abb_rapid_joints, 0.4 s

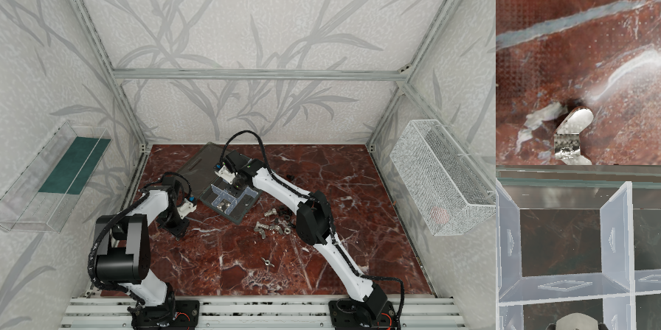R joints 44 149 139 -54 4 -14, 441 109 59, 36 27 -89, 81 -56 16, 23. L joints 1 93 54 -52 0 33, 257 313 38, -1 0 -100, -52 -85 1, 41. Camera -117 51 886, 63 0 -77, 0 -100 0
T_ROB_R: MoveAbsJ [44.1,148.8,139.2,-53.8,3.6,-13.7], vmax, fine, tool0;
T_ROB_R: g_MoveTo 22.9;
T_ROB_L: MoveAbsJ [1.3,92.7,54.1,-51.8,0.2,33.4], vmax, fine, tool0;
T_ROB_L: g_MoveTo 40.5;

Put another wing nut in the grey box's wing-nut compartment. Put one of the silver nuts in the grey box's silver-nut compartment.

T_ROB_R: MoveAbsJ [44.1,150.2,137.8,-50.6,3.5,-13.1], vmax, fine, tool0;
T_ROB_R: g_MoveTo 12.6;
T_ROB_L: MoveAbsJ [1.5,95.5,51.7,-45.8,0.2,33.6], vmax, fine, tool0;
T_ROB_L: g_MoveTo 41.5;
